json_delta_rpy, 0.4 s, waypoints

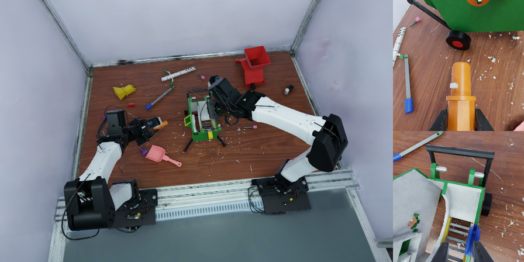R 292 -49 177, 54 28 -80, 26 -95 -16, 23. L 264 199 109, 51 -62 -60, -86 -33 -39, 24. Camera -199 45 936, 46 -2 -89, -9 -100 -2

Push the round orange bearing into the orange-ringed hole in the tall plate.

{"right": {"position": {"x": 13.4, "y": -8.5, "z": -23.0}, "rotation": {"roll": -9.9, "pitch": 4.0, "yaw": -13.3}, "grip": 0.29}, "left": {"position": {"x": 21.5, "y": -78.6, "z": 15.0}, "rotation": {"roll": 7.2, "pitch": -8.2, "yaw": -15.8}, "grip": 0.00}}
